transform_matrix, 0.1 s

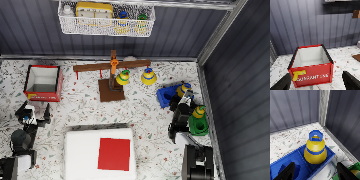R 463 -406 123, 86 -39 -33, -41 -91 1, 75. L 415 289 159, 99 -14 0, -13 -99 -7, 92. Camera 2 -2 1205, 42 -13 -90, -6 -99 12
right matrix: 0.303 -0.411 0.860 0.463 -0.130 -0.912 -0.390 -0.406 0.944 0.006 -0.330 0.123; gripper: 0.075
left matrix: -0.006 -0.135 0.991 0.415 -0.072 -0.988 -0.135 0.289 0.997 -0.072 -0.004 0.159; gripper: 0.092

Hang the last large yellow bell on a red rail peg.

right matrix: 0.304 -0.409 0.860 0.465 -0.128 -0.913 -0.388 -0.406 0.944 0.008 -0.330 0.123
left matrix: -0.007 -0.135 0.991 0.415 -0.072 -0.988 -0.135 0.289 0.997 -0.073 -0.003 0.159
